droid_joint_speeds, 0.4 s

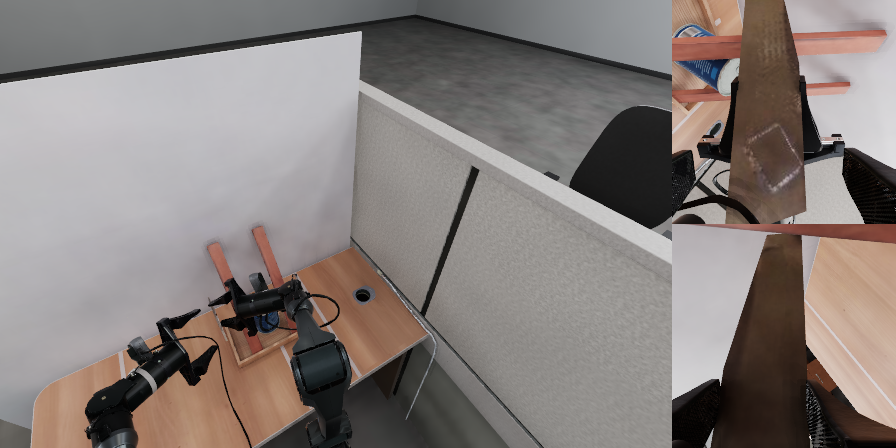R joints -14 90 -55 79 62 6, 360 -16 232, 46 80 -37, -57 -5 -82, 57. L joints 11 68 -45 -76 64 -21, 294 27 281, 56 -76 -33, 57 7 82, 97. Camera -177 -71 973, 63 -36 -69, -49 -87 0

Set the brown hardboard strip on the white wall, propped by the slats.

[0.00, -0.01, 0.00, 0.00, 0.00, -0.01, 0.85, -0.02, 0.00, 0.00, -0.01, -0.02, 0.00, 0.04]
